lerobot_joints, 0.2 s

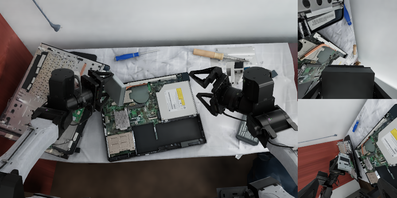R joints 14 65 46 -13 -32 75, 314 -141 229, 58 69 -44, -33 -30 -89, 95. L joints -15 86 47 2 30 -85, 369 122 148, 54 -66 -53, 52 -23 82, 74. Camera -5 19 969, 36 -2 -93, -7 -100 0
{"right_j1.pos": 14.1, "right_j2.pos": 65.0, "right_j3.pos": 46.1, "right_j4.pos": -12.9, "right_j5.pos": -31.7, "right_j6.pos": 74.9, "right_grip.pos": 100, "left_j1.pos": -15.4, "left_j2.pos": 85.7, "left_j3.pos": 46.7, "left_j4.pos": 1.9, "left_j5.pos": 29.9, "left_j6.pos": -84.8, "left_grip.pos": 79}

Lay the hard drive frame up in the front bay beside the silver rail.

{"right_j1.pos": 18.5, "right_j2.pos": 75.1, "right_j3.pos": 42.2, "right_j4.pos": 13.6, "right_j5.pos": -42.1, "right_j6.pos": 97.1, "right_grip.pos": 100, "left_j1.pos": -19.7, "left_j2.pos": 94.5, "left_j3.pos": 47.3, "left_j4.pos": 28.5, "left_j5.pos": 46.6, "left_j6.pos": -102.1, "left_grip.pos": 35}
